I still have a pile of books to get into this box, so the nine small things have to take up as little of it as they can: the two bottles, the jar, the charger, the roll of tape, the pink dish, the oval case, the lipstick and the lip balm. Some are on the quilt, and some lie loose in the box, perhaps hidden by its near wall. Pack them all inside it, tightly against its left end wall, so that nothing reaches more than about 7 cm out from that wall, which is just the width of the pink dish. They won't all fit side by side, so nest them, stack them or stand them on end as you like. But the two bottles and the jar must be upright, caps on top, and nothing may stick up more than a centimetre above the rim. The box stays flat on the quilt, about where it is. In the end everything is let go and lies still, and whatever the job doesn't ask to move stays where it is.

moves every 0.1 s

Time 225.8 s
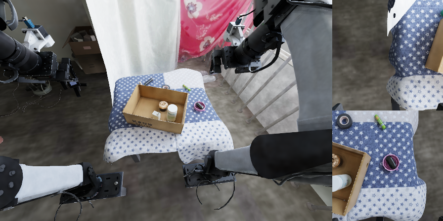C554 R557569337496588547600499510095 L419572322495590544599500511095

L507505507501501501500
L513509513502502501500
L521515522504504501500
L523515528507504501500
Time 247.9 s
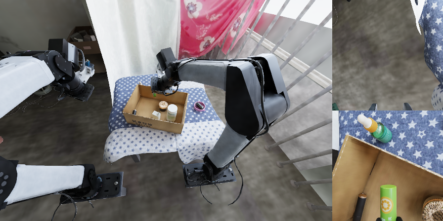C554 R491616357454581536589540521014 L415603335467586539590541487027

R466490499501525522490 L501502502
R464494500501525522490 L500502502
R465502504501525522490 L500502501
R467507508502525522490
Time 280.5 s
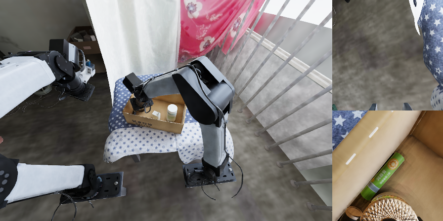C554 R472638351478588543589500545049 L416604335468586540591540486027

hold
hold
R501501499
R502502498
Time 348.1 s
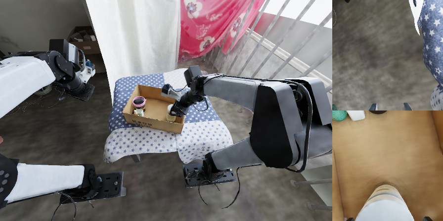C554 R515625337454587520541500591066 L416604335468586540591540486027

hold
hold
hold
R500500500500500500469
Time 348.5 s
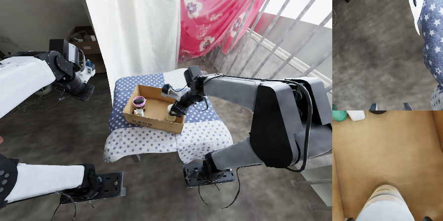C554 R515625337454587520541501591059 L416604335468586540591540486027

R500500500500500500469
R500500500500500500484
R500500500500500500488
R500500500500500500488
R500500500500500500488
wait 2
R499497502
R499494504501500500490
R498486510501503500490
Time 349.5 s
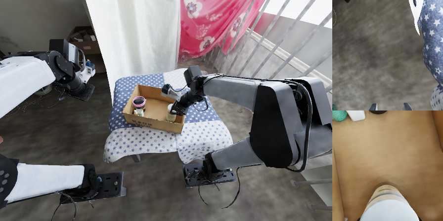C554 R515625337454587520541501591048 L416604335468586540591540486027

R497478515502506500490
R492473526502513501490
R487473532503520501490
R483480534502526501490
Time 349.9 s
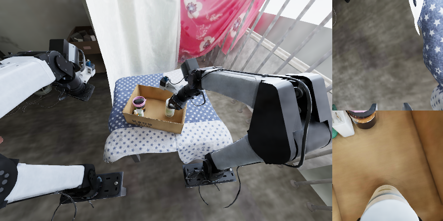C554 R513620341456587524549500587048 L416604335468586540591540486027

R482485535501529501490
R482488537502531502490
R482487541503533502490
R481487540504533502490
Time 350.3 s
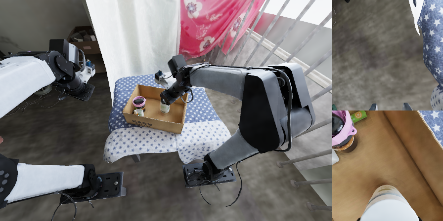C554 R506620348465588531569502573048 L416604335468586540591540486027

R480487539505533502490
R480489537505534502490
R480490535505534502490
R488489528505526502490
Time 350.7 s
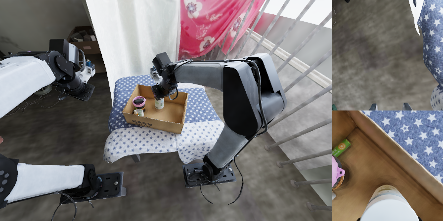C554 R498621355476589539586501551048 L416604335468586540591540486027

R490488526506524502490
R492488523506522502490
R489489523506521501490
R491490518505516501490
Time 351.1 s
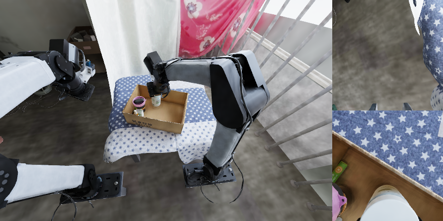C554 R493621360484588544595501532048 L416604335468586540591540486027

R495492515504514500490
R497493514504513500490
R496493513504512500490
R495494512504511500490
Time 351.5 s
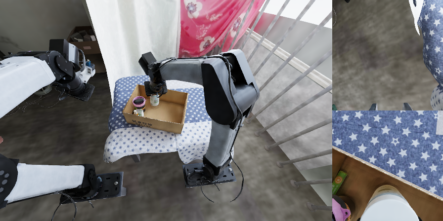C554 R491622361488588545597501523048 L416604335468586540591540486027

R495494512504510499490
R495493513504510499490
R497492512504508499490
R499491510504506499490
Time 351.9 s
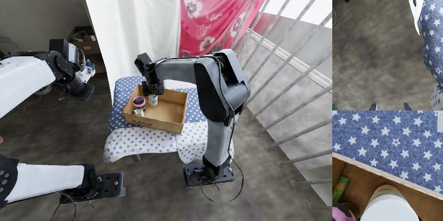C554 R489624362492589545599501515048 L416604335468586540591540486027

R502490509504504499490
R502489509505503499490
R501489510505503500490
R501489510505502500490
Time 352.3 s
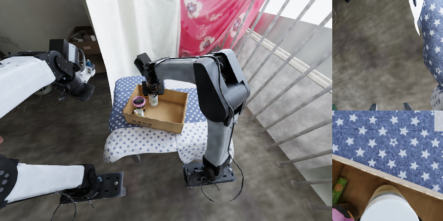C554 R489623362494589546599500513048 L416604335468586540591540486027

R500490509504502500490
R500493507503501500490
R500496504
hold
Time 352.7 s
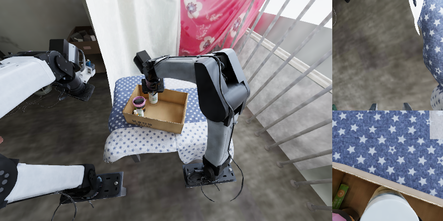C554 R489621364494587549599500512048 L416604335468586540591540486027

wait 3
R493504502
R486507504
R479509505
R476509504
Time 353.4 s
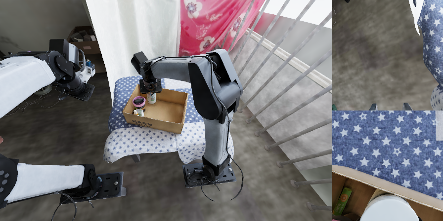C554 R485623365495587548599499512048 L416604335468586540591540486027

R481506503
R485503503
R488502503
R488502503
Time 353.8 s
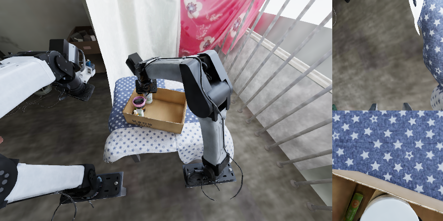C554 R480625367494587549599500512048 L416604335468586540591540486027

R492502500
R493501500
R493500500
R493500500
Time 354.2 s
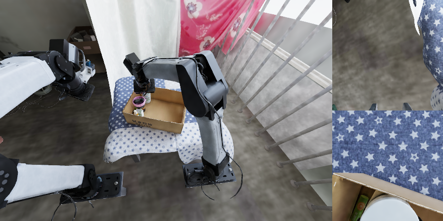C554 R478625367494587549599500512048 L416604335468586540591540486027

R492499500
R493498500
R496498499
R497499499
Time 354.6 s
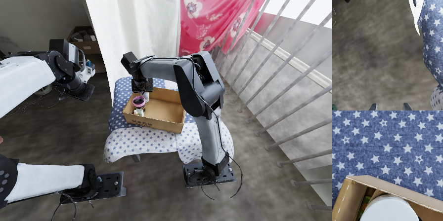C554 R476624368493587549599500512048 L416604335468586540591540486027

hold
R500501498
R500501498
R500501498
R500501498
hold
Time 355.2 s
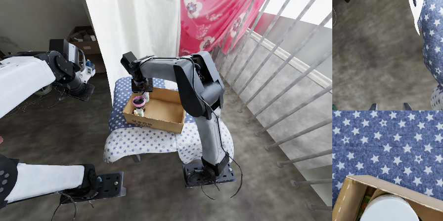C554 R476624367494587549599500512048 L416604335468586540591540486027

hold
hold
hold
hold
hold
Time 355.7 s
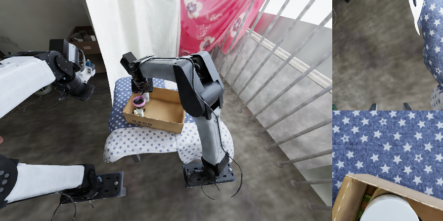C554 R476624367494587549599500512048 L416604335468586540591540486027

R499500500500500500517
R499500500500500500517
R500500500500500500513
R501502499
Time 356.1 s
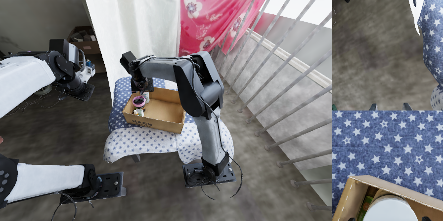C554 R476623368494587549599500512063 L416604335468586540591540486027

R501503499
R501503499
R501503499
R501503499
R503503497
R504504495
R505498487
R504490480499499501500
